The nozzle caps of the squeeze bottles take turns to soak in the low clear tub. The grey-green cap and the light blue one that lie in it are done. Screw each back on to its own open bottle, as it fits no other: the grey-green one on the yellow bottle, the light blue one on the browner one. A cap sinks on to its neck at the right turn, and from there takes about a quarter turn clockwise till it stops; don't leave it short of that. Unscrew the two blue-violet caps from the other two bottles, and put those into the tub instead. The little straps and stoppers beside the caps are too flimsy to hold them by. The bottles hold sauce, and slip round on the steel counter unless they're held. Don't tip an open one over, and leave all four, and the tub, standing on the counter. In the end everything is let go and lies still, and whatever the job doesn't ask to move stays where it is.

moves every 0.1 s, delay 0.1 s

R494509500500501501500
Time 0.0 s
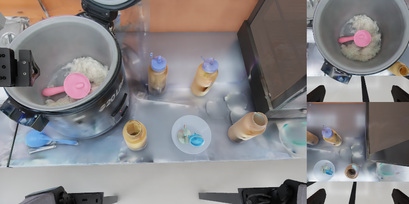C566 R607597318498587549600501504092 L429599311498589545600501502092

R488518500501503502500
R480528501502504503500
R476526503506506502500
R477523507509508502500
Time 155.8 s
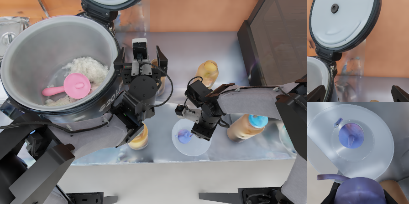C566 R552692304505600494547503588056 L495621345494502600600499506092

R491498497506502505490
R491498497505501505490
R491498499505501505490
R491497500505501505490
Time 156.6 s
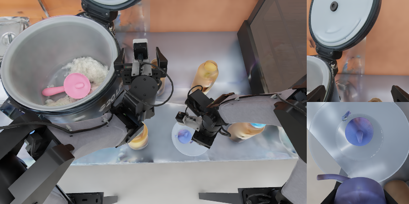C566 R552694299505600495547502588056 L495622345494503600600500506092

R492495502504500504490
R492494504504500504490
R491494506505500504490
R491494506505501504490
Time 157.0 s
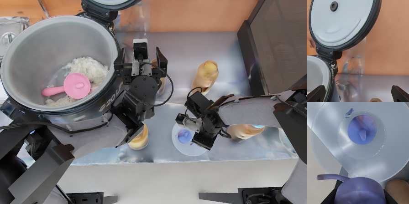C566 R552694297505600495546502589056 L495622345494503600600500506092

R490494506504501504490
R492495505504501504490
R495497504502500502490
R497499502
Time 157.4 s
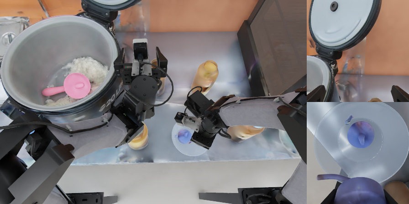C566 R551693299502600498547500588056 L495622345494503600600500506092

hold
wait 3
R499509501
R498518502501500501490
R498527502
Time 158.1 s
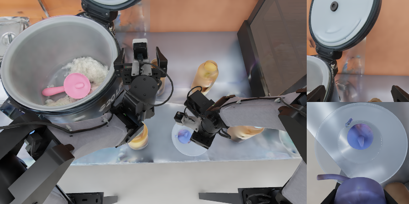C566 R550693299501600500547500588056 L495622345494503600600500506092

R500535499
R503538495
R504537495
R503536496499499499490
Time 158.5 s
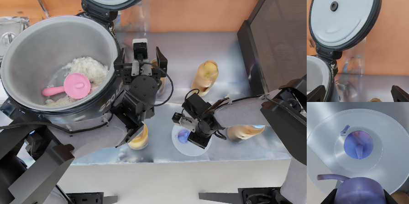C566 R549700301500600501547499588056 L495622345494503600600500506092

R503534496
R504527495
R504524495
R505523495
